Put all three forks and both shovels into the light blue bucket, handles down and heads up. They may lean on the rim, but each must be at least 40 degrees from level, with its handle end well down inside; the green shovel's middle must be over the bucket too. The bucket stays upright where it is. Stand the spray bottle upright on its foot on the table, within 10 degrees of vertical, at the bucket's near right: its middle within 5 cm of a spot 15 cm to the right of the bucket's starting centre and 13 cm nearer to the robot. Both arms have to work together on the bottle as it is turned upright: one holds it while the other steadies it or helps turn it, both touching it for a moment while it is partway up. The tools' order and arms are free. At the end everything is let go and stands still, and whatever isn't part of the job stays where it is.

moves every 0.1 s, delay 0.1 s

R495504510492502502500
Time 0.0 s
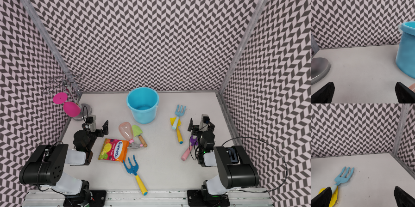C550 R565685372506509599600504494094 L415687371510513599599501490093

R490508521485504503500
R486508530479505504500
R486512531476507505500
R489523526471508505500
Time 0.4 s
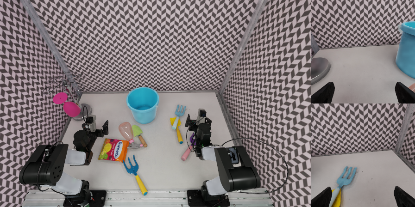C550 R560684382507522597599506491094 L415687371510513599599501490093

R490530523468509505500
R489536521466509505500
R488536520466509505500
R488534518467509505495
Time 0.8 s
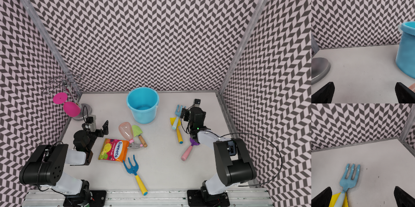C550 R556687392511543589599508485094 L415687371510513599599501490093

R488531517467509504495
R488529515468509504500
R488528514468508504500
R489527510469508504500
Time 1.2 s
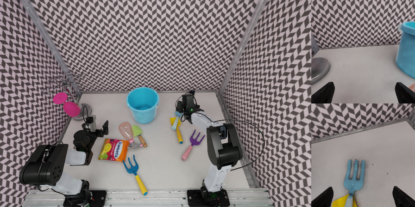C550 R550692404514569572596507475090 L415687371510513599599501490093

R490526505471507503500
R490524499474505503500
R493520491480503502500
R493518490483502502500
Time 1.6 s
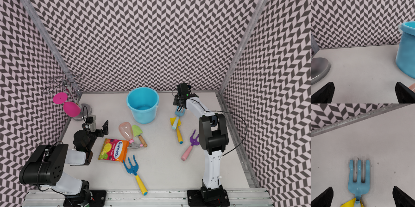C550 R548696411515582555595504468090 L415687371510513599599501490093

R493515492485502502500
R492512499487502502500
R492511499488502502500
R493511497488502501500
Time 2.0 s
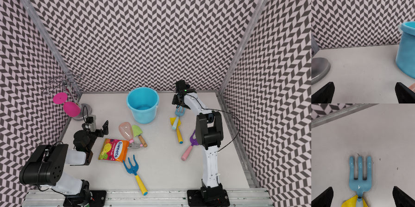C550 R546698412514587547594503466090 L415687371510513599599501490093

R493511496488502501500
R494511497488502501500
R494511494490501501500
R496510491492500500500
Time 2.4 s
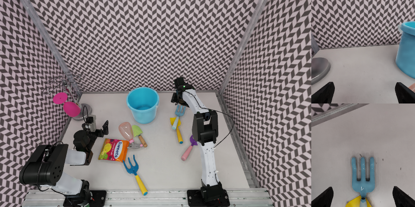C550 R545699415514590541593502464090 L415687371510513599599501490093

R497509489493500500500
R497507492495500500500
R497506494496500500500
R497506496497500500500
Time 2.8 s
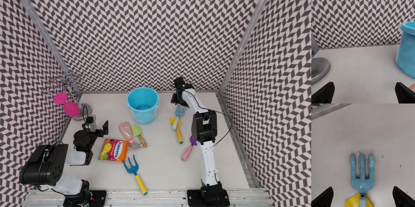C550 R545700413514592538593501464090 L415687371510513599599501490093

R497505497
R497504498
R498502499
hold
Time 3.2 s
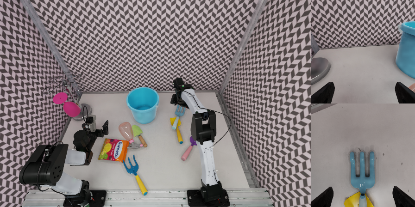C550 R544701412514593535593500464090 L415687371510513599599501490093

hold
hold
R503510508
R506521515
R508532521500499500500
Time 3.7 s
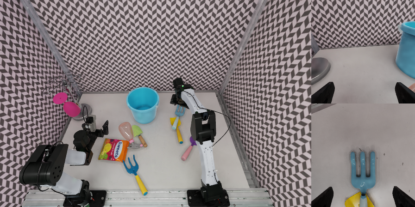C550 R544702413514592535593500464090 L415687371510513599599501490093

R509537522
R511535522
R513530522
R512522520504499500500
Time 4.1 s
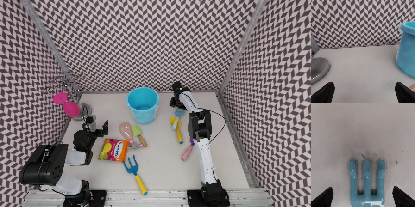C550 R544715417514594532593499464090 L415687371510513599599501490093

R509516517504499500500
R507507513504499500500
R506501511504499500500
R506499509503499500500
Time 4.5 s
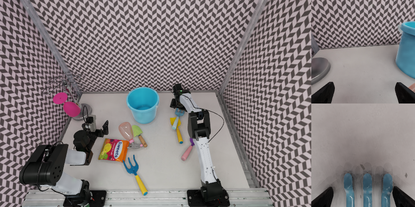C550 R545721420513593534593499464089 L415687371510513599599501490093

R506499507
R507500506502499499493
R507500505501499499493
R507501504501499499486
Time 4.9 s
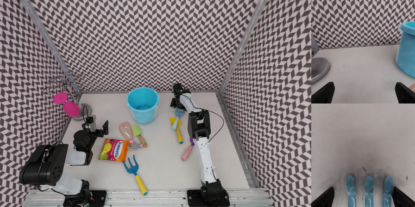C550 R546720421513593535594500465083 L415687371510513599599501490093

R505501502501500500486
R502500501500500500486
R500501499500500500486
R499501498499499500486
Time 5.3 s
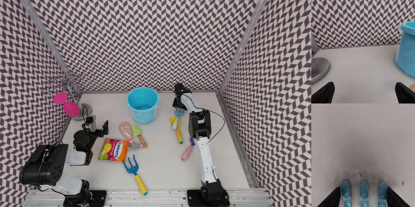C550 R547720422513592536594500465064 L415687371510513599599501490093

R499501498499500500486
R499501498499500500493
R499501498499500500493
R499491498500500500493
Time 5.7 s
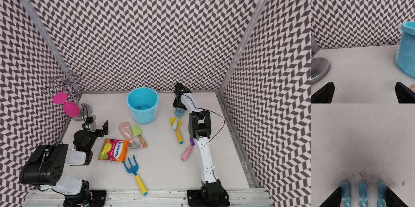C550 R547720422513592536594500465064 L415687371510513599599501490093

R500481498
R501463499505500498490
R503445500509500496490
R505425502515500494490
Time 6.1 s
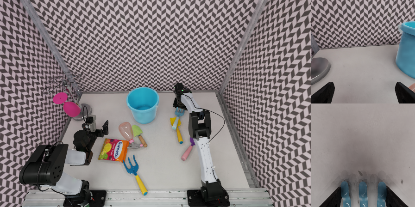C550 R548719421514593535594499465064 L415687371510513599599501490093

R505428506516500495490
R506419510520500495490
R503441509515500496490
R502460505510500496490
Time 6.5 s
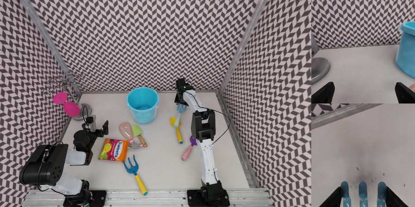C550 R550702422517587546594500465064 L415687371510513599599501490093

R500474504507501497490
R499478502506500498490
R498479502506500499490
R497478502505500499490
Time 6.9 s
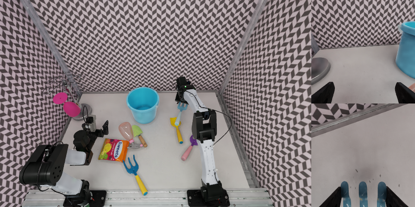C550 R551702422519586547594498465064 L415687371510513599599501490093

R497476504506500500490
R498478504505500500490
R499483504504501500490
R500491503
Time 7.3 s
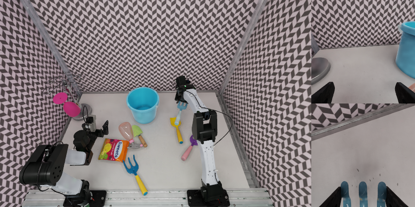C550 R550696423519584551594499465064 L415687371510513599599501490093

R500498502
R500502500
R500503499
R500504499
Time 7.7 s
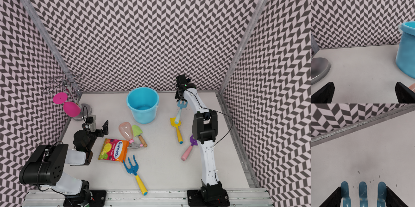C550 R550694423520583552594500465064 L415687371510513599599501490093

R500505498
R500505498
R500505498
R500505498
R500505499
R500504499
R491492496502497500490
R483480493506494500490
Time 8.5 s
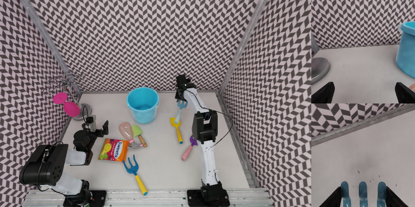C550 R550695423520583552594500465064 L415687371510513599599501490093

R476468490509491500490
R479464495510492500490
R479455501513492500490
R480456500514491500490
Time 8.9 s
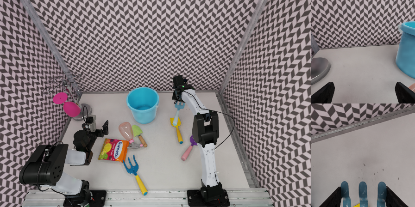C550 R542687419516580557596502471064 L415687371510513599599501490093

R478459495512490499490
R483468496510492499490
R481464498512492499490
R481463497512492499490
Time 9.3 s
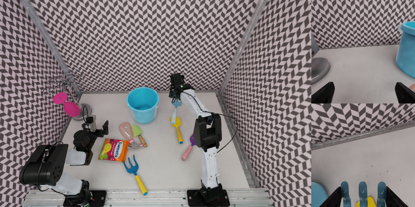C550 R536679417511576564598504479064 L415687371510513599599501490093

R478459495512491499490
R482464498511492499490
R482462497512492499490
R482462495512492499490
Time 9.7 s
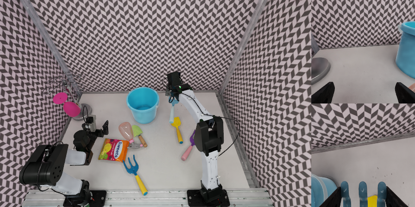C550 R529668415505569572599505487064 L415687371510513599599501490093

R478459493513490499490
R482465496511492499490
R482462496512492499490
R481461496513492499490
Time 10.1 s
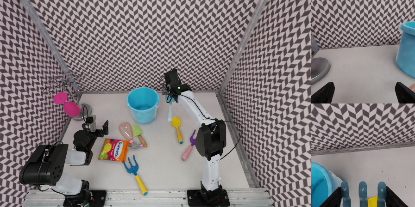C550 R523659412500563577600505496064 L415687371510513599599501490093

R477456495514491499490
R481461496512492500490
R481459496513492500490
R481456496514492500490
